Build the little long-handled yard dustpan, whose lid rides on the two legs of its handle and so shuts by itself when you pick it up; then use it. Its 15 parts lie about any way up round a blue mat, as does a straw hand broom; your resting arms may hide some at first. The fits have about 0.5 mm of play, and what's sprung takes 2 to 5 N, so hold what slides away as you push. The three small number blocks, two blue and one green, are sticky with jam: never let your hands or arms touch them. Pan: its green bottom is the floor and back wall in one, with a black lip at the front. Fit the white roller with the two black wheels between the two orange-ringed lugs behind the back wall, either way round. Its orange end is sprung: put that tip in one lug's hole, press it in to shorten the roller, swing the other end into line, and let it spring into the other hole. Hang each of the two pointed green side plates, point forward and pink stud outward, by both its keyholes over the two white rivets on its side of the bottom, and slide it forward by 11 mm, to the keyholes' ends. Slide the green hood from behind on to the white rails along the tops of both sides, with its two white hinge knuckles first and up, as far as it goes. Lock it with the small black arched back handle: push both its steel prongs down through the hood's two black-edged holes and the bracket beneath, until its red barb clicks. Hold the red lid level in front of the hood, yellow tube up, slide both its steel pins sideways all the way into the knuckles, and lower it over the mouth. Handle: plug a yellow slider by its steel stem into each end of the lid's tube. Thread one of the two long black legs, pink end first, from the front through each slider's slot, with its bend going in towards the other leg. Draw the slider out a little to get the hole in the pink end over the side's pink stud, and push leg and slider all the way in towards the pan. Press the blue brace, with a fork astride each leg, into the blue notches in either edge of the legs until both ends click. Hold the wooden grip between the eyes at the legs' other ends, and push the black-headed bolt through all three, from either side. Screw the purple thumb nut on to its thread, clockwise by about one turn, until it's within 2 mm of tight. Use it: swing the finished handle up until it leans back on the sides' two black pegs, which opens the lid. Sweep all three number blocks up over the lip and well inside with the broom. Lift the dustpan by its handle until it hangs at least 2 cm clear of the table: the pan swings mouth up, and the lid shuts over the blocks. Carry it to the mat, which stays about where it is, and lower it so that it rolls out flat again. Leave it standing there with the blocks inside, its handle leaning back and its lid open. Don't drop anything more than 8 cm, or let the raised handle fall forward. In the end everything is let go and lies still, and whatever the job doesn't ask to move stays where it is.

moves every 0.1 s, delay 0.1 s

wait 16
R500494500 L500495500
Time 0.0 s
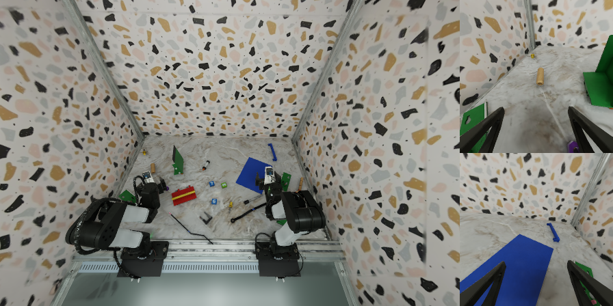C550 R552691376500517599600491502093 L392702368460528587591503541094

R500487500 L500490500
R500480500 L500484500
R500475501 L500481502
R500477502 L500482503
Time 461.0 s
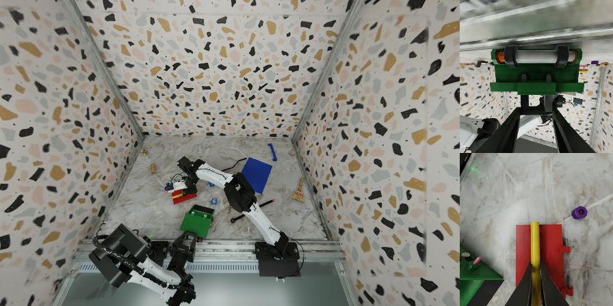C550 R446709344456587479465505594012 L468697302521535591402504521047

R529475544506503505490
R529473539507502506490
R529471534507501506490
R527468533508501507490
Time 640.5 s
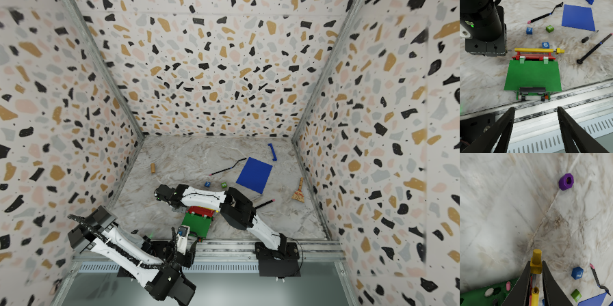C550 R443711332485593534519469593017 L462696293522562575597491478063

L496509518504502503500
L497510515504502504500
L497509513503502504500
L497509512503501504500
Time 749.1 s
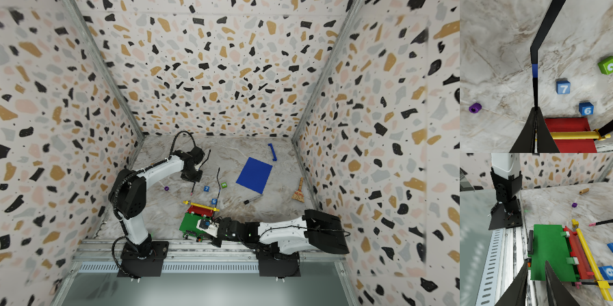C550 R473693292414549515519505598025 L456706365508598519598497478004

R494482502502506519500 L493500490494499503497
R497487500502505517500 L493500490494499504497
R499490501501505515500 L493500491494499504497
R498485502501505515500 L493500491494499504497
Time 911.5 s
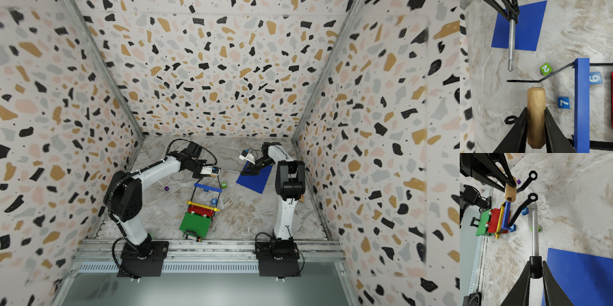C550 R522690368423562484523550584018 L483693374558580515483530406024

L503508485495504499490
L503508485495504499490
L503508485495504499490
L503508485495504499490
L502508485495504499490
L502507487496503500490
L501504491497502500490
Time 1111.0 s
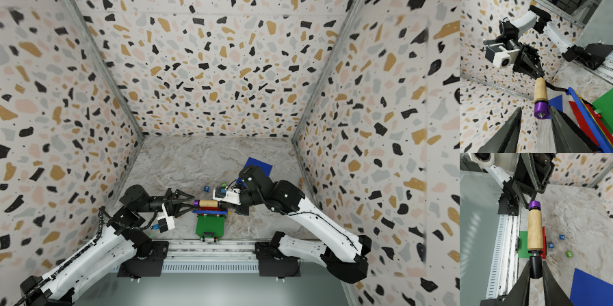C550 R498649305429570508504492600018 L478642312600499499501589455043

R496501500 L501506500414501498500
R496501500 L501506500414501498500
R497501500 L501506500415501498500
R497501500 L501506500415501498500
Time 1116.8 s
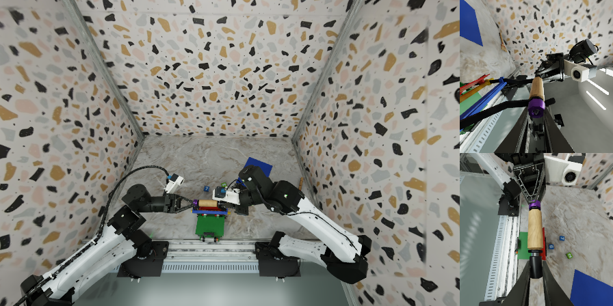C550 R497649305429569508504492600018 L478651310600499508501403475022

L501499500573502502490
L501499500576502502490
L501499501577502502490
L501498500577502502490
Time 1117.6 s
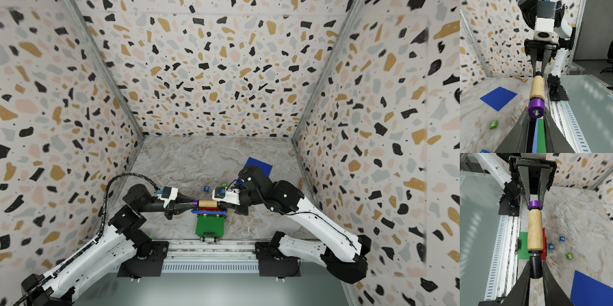C550 R497649305428570507502492600018 L478648314600497501501506400022

L501498501577501502490
L501497500578501502490
L501497501578501502490
L501497501577501502490
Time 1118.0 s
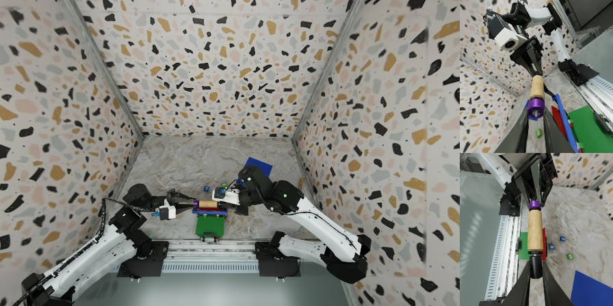C550 R497649304428570507502492600018 L479646314600500498499569427022

R500499502 L501498501557501501490
R500500502 L501498501537501500490
R500500502 L500498500520501500490
R500500502 L500499500512501499490
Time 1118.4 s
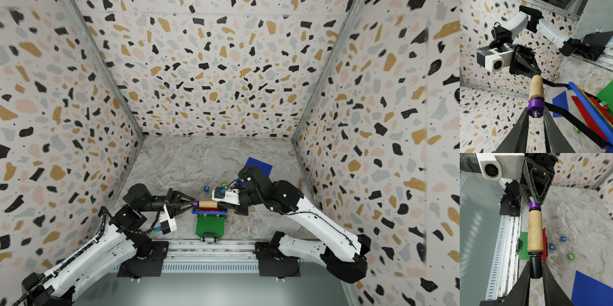C550 R497649304429570506502493600018 L479644313600501498498595469022

R500500502 L500499500508501499490
R500499502 L500499500506500499490
R500499502 L500499500505501499490
R500499502 L500499501504500499490
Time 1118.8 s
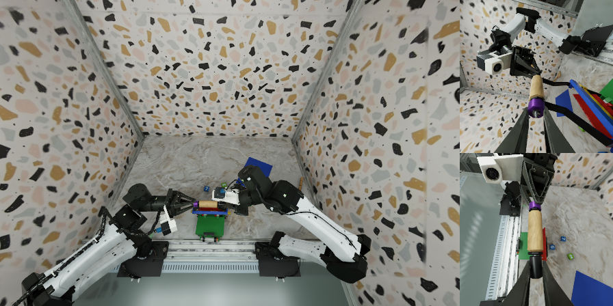C550 R497649304429570506502493600018 L479644313600502498498597474022

R501499502 L500499500504500499490
R501499502 L500499500504501499490
R500500502 L500499501504500499490
R500500502 L500499500504500499490
R500500502 L500499500504501499490
R500500502 L500499500502500500523
R500500502 L500500500500500500523
R500500502 L500500500500500500519
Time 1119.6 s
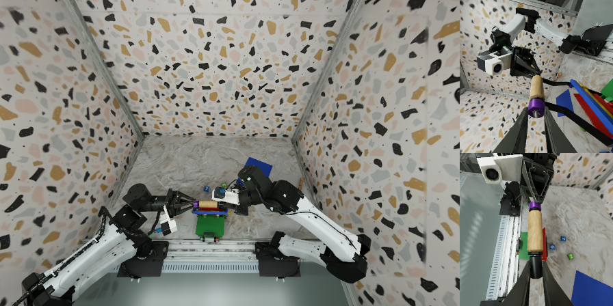C550 R497649304429570507503493600018 L479644313600501498498597476034

L501502501
L501503501
L501504501
L501504501
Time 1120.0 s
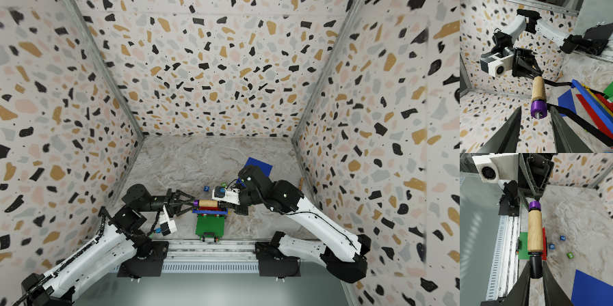C550 R497649305429570507504493600018 L479643312600500498499597477044

L501504501
L501504501
L500504501
L500504501
L501504501
L501504501
L501504501
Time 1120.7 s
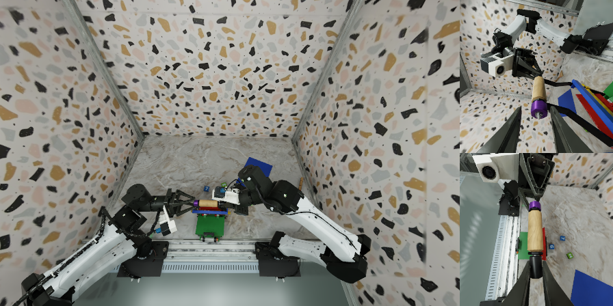C550 R497649305429570507503493600018 L479643312600500498499597477044

L501504501
L501504501
L501504501
L501504501475500500500
L502504500452500499500
L502504499433500498500
L502504499424500498500
L501504499419500497500
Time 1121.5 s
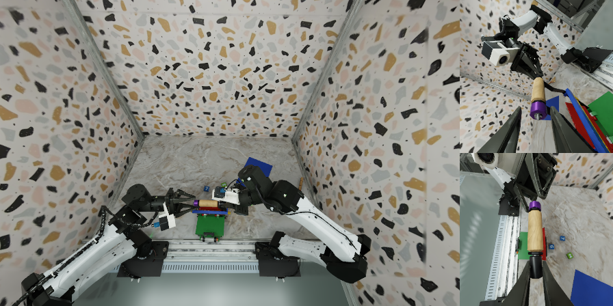C550 R497649305429570507503493600018 L479644313600498497500581442044

L501504500417500497500
L501504500416500498500
L501504500416500498500
L501504500439500499500
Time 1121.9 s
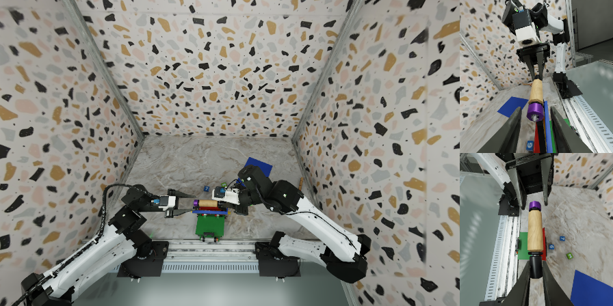C550 R497649305429570508503492600018 L479646313600495500500518402044

L501504500461500500500
L501504500479500500500
L501504500488500501500
L501504500493500501500
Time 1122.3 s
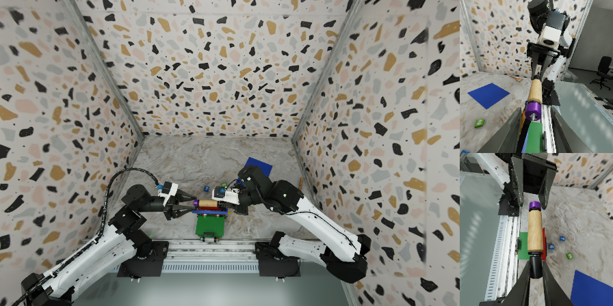C550 R497649305429570508503492600018 L479647313600495501500479402044

L501504500496500501500
L501504500497500501500
L501504500
L501504500
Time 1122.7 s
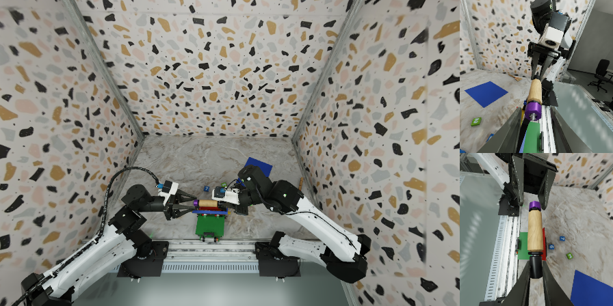C550 R497649305429570508503492600018 L479647313600495502500476403044

L501504500
L501504500
L501504500
L500504501
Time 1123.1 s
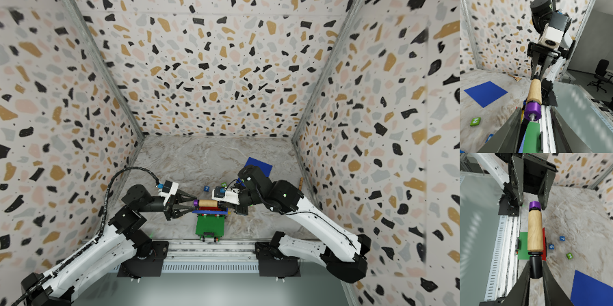C550 R497649305429570508503492600018 L479647313600495501500476403044

L500504501
L500504501
L500504501
L500504501
L500504501
L500504501
L500503501
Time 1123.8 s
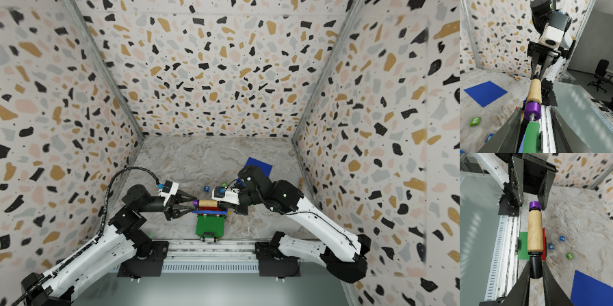C550 R497649305429570508503492600018 L479648313600495501500475403044

L500503501
L500503501
L500502501
L500502501
L500502500
L500502500
L500502501
L500502501
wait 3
L500502500500500500460
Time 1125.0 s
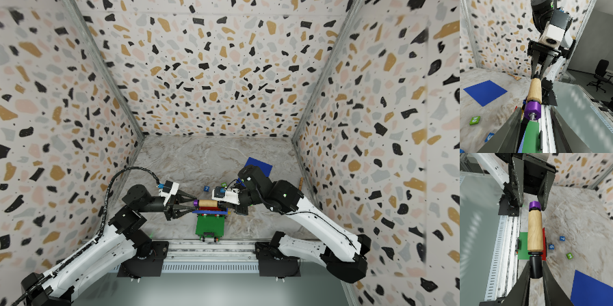C550 R497649305429570508503492600018 L479648313600495501500475403044

L500502500500500500460
L500501499500501500478
L500501499500501500478
L500501498500501500478
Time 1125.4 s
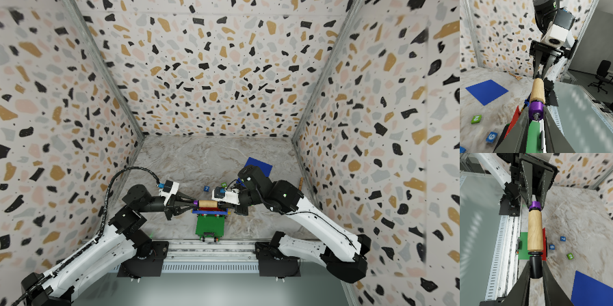C550 R497649304429570507502493600018 L479648314600496503502474403023

L501501498
hold
L501500499522501501490
L501499499543501502490
L501499498559501502490
L501499498566501503490
L502499497570501503490
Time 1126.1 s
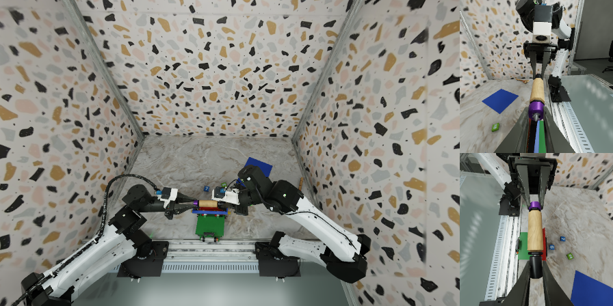C550 R497649305429570507503493600018 L479647314600496502502501400023

L502499497572501503490
L502499497572501503490
L502500497572501503490
L501500497553501502490
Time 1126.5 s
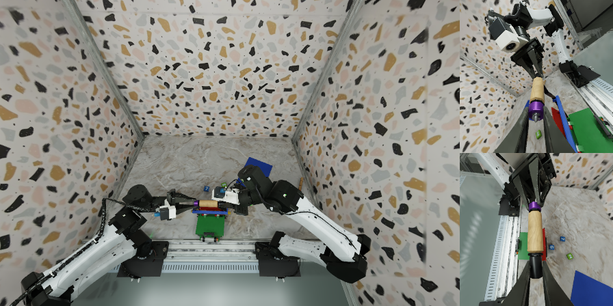C550 R497649305429570507503492600018 L479645313600498499501568426023

L501500497535501501490
L501499497520501500490
L501499497512501500490
L500499497508501500490
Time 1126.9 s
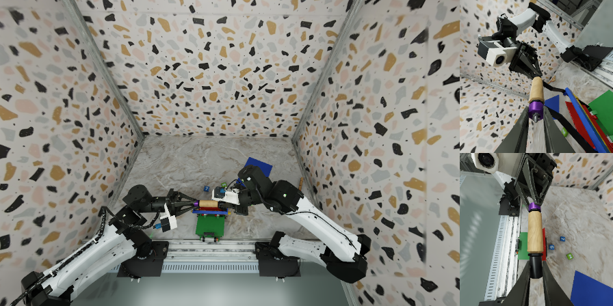C550 R497649305429570507502492600018 L479644313600500499499587451023

L500499497506501500490
L500499497505501500490
L500499497504501500490
L500499497504501500490
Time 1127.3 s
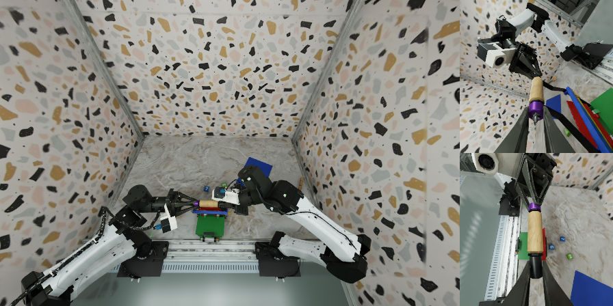C550 R497649305429570507502492600018 L479644313600500499499589454023

L500499497504501500490
L500499497503501500490
L500499497503501499490
L500499497503501499490
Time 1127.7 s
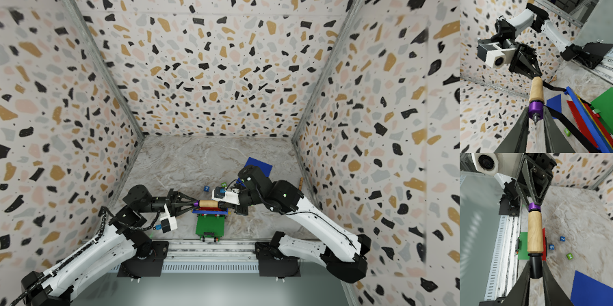C550 R497649305429570507502492600018 L479644313600500499499589455023

L500499498519501501490
L501500500535501502490
L501500500548501502490
L501499499555501502490
L501499499542501501490
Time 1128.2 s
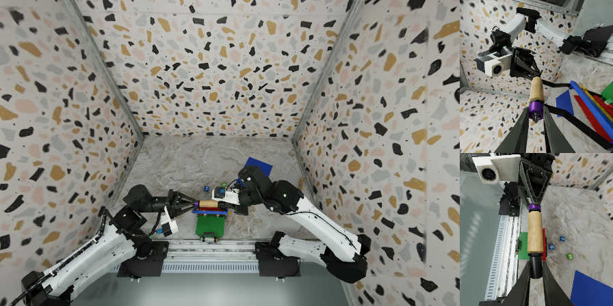C550 R497649305429570507502492600018 L480644312600501498498597474023

L501499499528501501490
L501499500520500500490
L501499500516500500490
L501499500515500500490
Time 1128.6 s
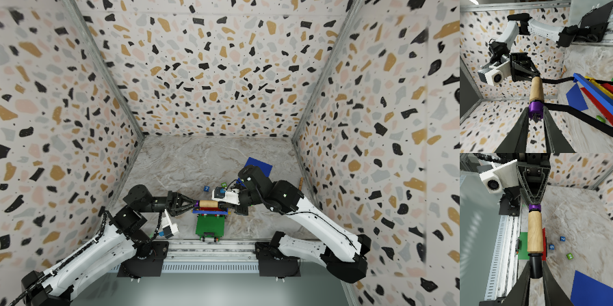C550 R497649304429570507502492600018 L480644311600503498497600498023

L500499500514500500490
L501499500513500500490
L500499500506500500490
L500500500499500500490
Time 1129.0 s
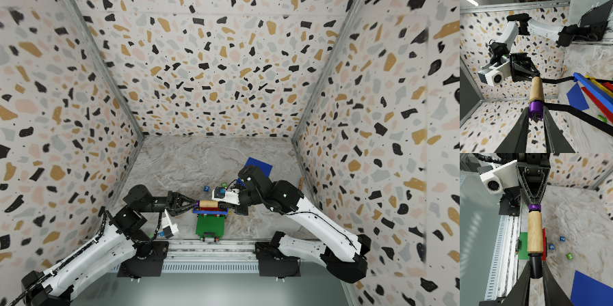C550 R497649304429570507502492600018 L480644311600503498497600499023

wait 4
L500500500500500500522
L500500500500500500522
L500500500500500500519
hold
R500500498
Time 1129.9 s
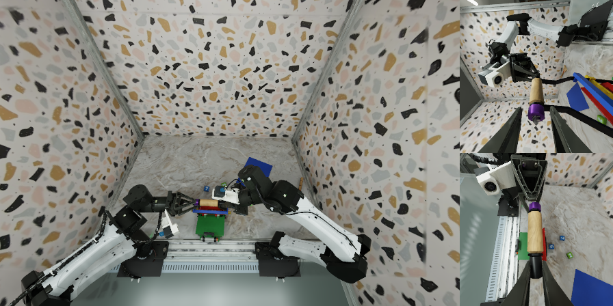C550 R497649305429570508505493600017 L480644311600503498497600499043

R500500498501497500490
R500500498501497500490
R501500498501497500490
R500500498501497500490
R500500498501497500490
R500500498501497500490
R500500498501497500490
R500500498501497500490
R500500497501497500490
R500499497501497500490
R500500497501497500490 L494500500
R500500498501497500490 L488500499
R500500497501497500490 L483500498
R500500498501497500490 L482501495
R500501495502498500490 L483504493498504501500
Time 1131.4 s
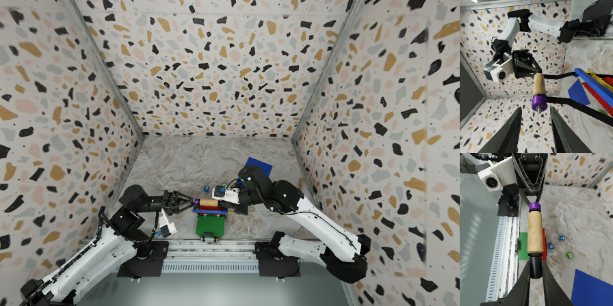C550 R497649305429570508505493600018 L477642313600501502499600501043

R499502492504500500490 L484505492497504501500
R499504486506500500490 L489505492497505501500
R499505483508500499490 L495506491497505501500
R499504488506500499490 L499507492496505502500
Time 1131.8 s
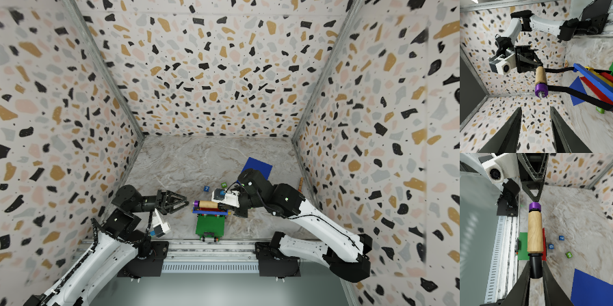C550 R497649303429569512506489599018 L471642312600501502499600502043

R499503489505500500490 L500507495496503502500
R500501489504499500490 L500506496497502501500
R501503489504499500490 L500504497498502501500
R500503490504499500490 L500504497
